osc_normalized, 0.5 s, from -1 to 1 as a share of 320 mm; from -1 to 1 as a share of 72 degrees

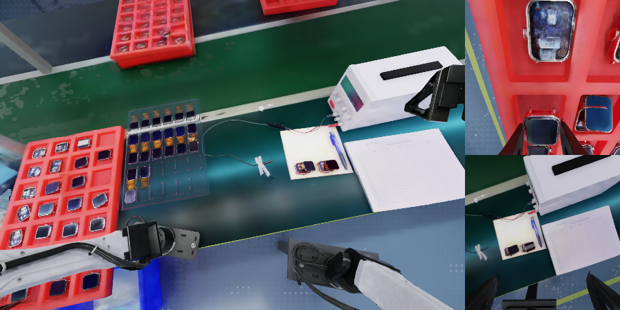R 272 -277 297, 47 -1 -88, -1 -100 1, 92. L -171 552 38, 2 -2 -100, 95 31 1, 36. Camera 57 3 547, 37 12 -92, 15 -99 -7

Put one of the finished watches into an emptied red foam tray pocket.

[0.000, 0.000, 0.000, 0.000, 0.000, 0.000, -1.00, 0.000, 0.000, -0.005, 0.000, 0.000, 0.000, 0.44]
